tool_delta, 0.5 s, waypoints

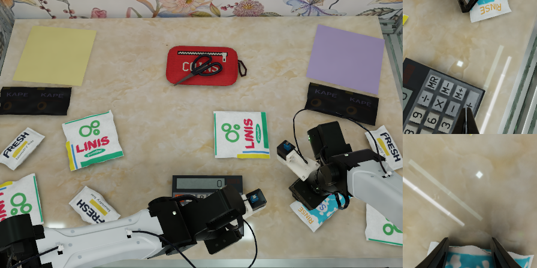R 237 846 252, -11 98 14, 76 0 65, 51. L 58 799 164, 48 85 21, 40 -1 -92, 0. Camera 864, -1 91 42, 100 1 0

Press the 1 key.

R498501471500484498499 L465454452508509487500
